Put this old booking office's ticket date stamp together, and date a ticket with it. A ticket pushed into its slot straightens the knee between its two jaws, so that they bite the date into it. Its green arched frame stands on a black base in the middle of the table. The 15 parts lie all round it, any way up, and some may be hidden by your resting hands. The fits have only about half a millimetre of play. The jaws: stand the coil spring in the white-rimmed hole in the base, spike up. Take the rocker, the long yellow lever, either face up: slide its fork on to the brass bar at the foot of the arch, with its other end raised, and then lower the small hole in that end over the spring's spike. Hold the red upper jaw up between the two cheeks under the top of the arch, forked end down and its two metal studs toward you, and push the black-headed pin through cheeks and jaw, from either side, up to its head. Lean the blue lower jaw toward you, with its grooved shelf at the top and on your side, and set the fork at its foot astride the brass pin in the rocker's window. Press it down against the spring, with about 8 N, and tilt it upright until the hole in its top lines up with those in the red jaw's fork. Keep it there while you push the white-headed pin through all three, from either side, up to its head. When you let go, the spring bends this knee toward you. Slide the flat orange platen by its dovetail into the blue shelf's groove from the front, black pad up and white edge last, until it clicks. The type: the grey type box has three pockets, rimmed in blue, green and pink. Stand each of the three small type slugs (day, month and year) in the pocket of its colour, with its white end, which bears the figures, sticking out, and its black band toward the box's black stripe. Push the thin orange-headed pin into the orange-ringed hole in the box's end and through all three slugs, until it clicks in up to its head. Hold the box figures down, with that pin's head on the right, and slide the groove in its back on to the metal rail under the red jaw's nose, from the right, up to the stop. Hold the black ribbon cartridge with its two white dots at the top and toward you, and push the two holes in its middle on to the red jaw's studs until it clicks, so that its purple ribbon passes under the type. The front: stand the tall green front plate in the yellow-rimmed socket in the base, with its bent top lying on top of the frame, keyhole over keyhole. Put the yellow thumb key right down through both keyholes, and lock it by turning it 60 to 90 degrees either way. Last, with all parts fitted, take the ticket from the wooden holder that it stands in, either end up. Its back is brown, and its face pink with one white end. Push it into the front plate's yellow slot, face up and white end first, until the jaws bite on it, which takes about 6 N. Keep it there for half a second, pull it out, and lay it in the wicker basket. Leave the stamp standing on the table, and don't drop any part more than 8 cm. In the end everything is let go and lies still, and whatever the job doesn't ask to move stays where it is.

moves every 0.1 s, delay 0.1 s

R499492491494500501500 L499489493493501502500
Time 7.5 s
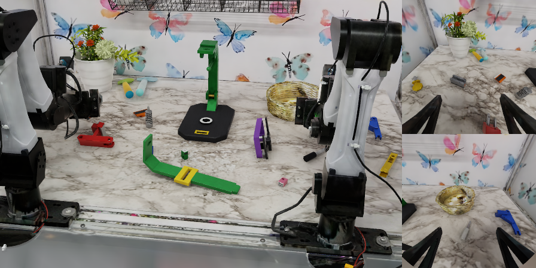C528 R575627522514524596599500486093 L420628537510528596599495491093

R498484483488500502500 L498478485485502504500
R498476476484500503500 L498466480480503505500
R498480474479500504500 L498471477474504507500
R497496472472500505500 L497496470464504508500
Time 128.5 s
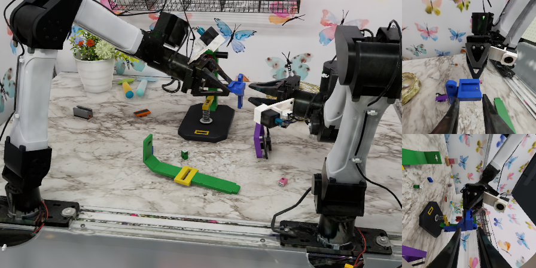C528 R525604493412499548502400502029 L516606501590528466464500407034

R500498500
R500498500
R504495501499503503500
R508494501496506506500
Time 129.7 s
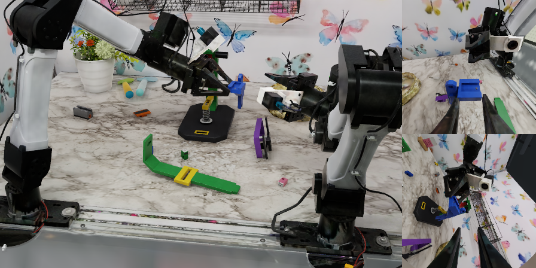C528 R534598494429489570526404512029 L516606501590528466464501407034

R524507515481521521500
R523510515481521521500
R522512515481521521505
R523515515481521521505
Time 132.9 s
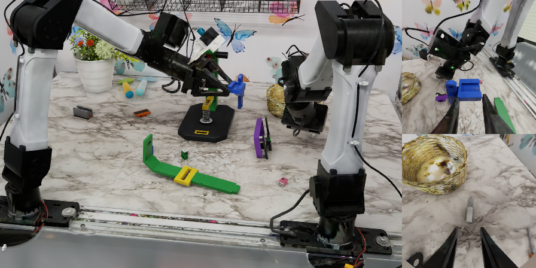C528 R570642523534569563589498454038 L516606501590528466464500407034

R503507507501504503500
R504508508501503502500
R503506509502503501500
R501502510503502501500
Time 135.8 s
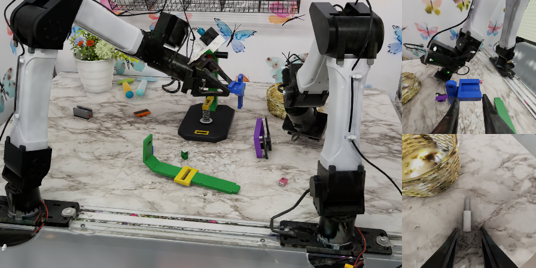C528 R572650526537572559585499447038 L516606501590528466464500407034

R502499511
R502499510
R501499510
R500498507
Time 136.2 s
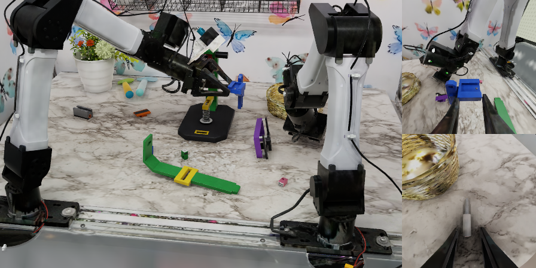C528 R573651528538571559584500446038 L516606501590528466464500407034

R499498506
R499498505
R499498505
R499498505
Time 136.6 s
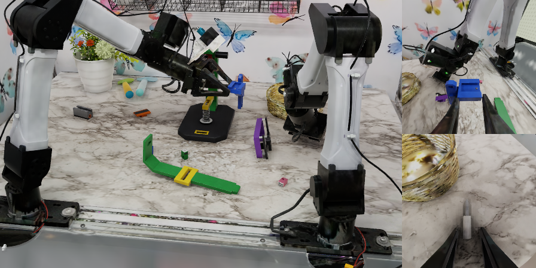C528 R573651528538571559584500446038 L516606501590528466464500407034

R499499504
R499499502
hold
hold
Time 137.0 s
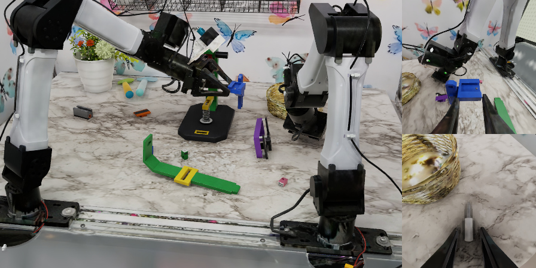C528 R573650529537571560585501447038 L516606501590528466464500407034

hold
R500500500500500499468
R500500500500500499468
R500500500500500500485
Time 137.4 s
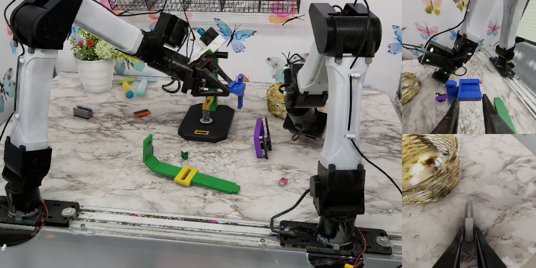C528 R573650529537571560585501447017 L516606501590528466464500407034

R500500500500500500495
R500500500500500500495
R500500500500500500495
R500497500
R501493500
R500484500
R500476500
R500473499
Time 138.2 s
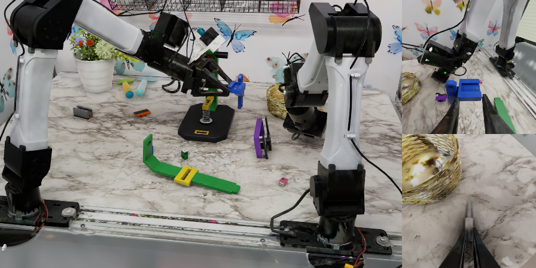C528 R573650530537571560585501447012 L516606501590528466464500407034

R500472498
R500482496
R500490494
R500495494
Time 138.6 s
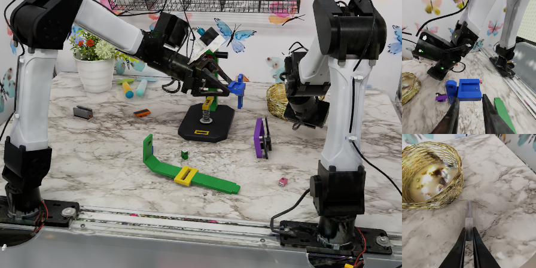C528 R573643531537570561585502447012 L516606501590528466464500407034

R500494496
R500493497
R500493498
R500493499
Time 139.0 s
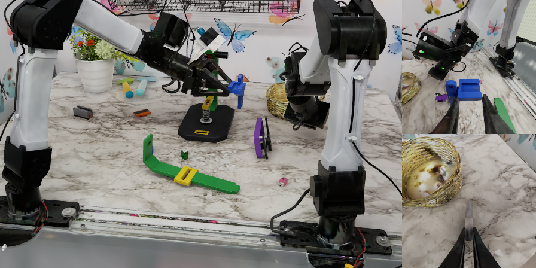C528 R573643530537571560585501447012 L516606501590528466464500407034

R499495499
R500497500
hold
hold
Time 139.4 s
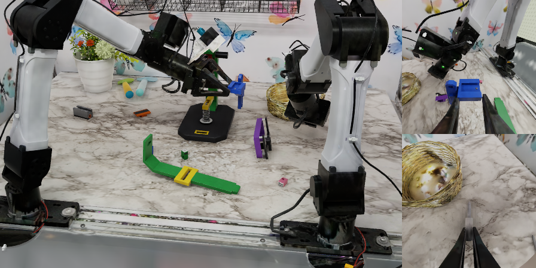C528 R573642529537571560585501447012 L516606501590528466464500407034

hold
R496496501501496498490 L494497494
R493492502502492496490 L489494487
R489486503504486493490 L477500492506498497490
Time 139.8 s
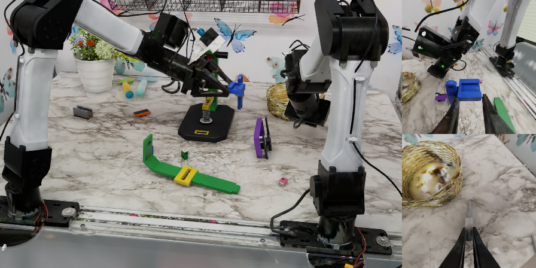C528 R573641529537571561585500448012 L515607500589529466464499407034

R486484503505481490490 L468500500514495493490
R486490502503483492490 L474496505516495491490
R484492503503482492490 L475499517518494491490
R483492504503482492490 L477502522519495491490
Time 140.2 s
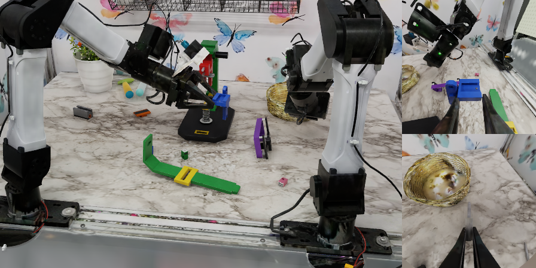C528 R571636530533565568591496459012 L507612498591529470467504406034

R482492502503482492490 L475505523519495491490
R480491503504481491490 L476506527519495492490
R479490503505480491490 L479506529521495492490
R480492503504481492490 L483505529520496492490
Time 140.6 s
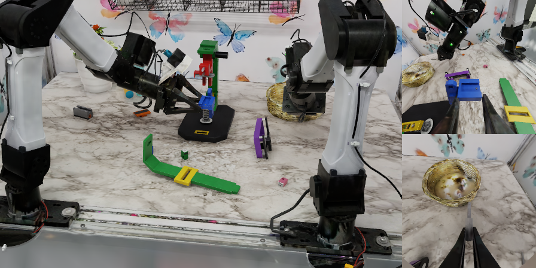C528 R567632532527561574596489474012 L498617506594528481475520405034

R477490504505479491490 L488508529517497494490
R474488505505476489490 L493507529516497495490
R470487505506474488490 L498500525513499496490
R468487505506472488490 L502494522511499496490
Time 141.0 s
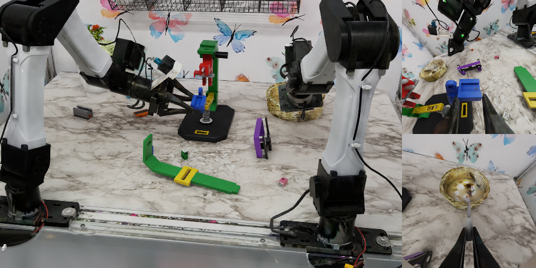C528 R562629533518557580598481491012 L494622515596526490481534408034

R467488505507472487490 L504489516509500496490
R467489505507472487490 L503489510507500497490
R466490504507471487490 L502491507504500498490
R465490504507471487490 L501492506503500498490
